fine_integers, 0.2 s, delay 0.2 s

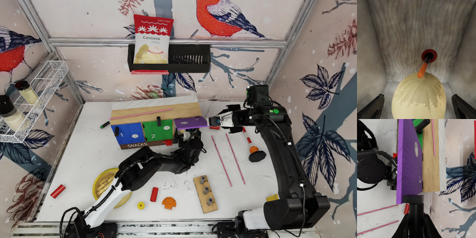R 341 -200 318, 48 57 -67, 77 10 63, 17. L 456 -87 98, 99 14 -8, 14 -99 1, 87. Camera -116 -31 883, 63 -2 -77, -1 -100 2
34139,-19960,31793,16452,22832,12514,1685,45645,-8708,9818,-22426,-1686,-20639,8685

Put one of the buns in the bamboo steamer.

34153,-19958,31808,16463,22834,12515,0,46850,-8650,9587,-22438,-1468,-20627,8769
